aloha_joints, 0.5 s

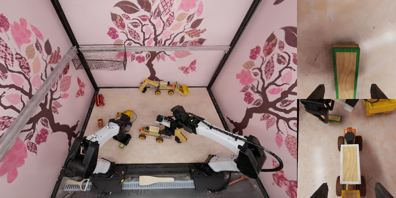R joints 40 78 53 -27 -26 -29, 222 -25 162, 15 70 -70, 98 -21 0, 59. L joints -20 80 42 -52 0 6, 190 233 37, 0 1 -100, -45 -90 0, 58. Camera -123 63 887, 63 -1 -77, -2 -100 0
[-0.357, 1.395, 0.725, -0.902, 0.001, 0.096, 0.63, 0.695, 1.356, 0.930, -0.473, -0.458, -0.510, 0.63]

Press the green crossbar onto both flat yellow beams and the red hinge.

[-0.357, 1.442, 0.688, -0.811, -0.001, 0.096, 0.64, 0.695, 1.355, 0.930, -0.473, -0.458, -0.510, 0.65]
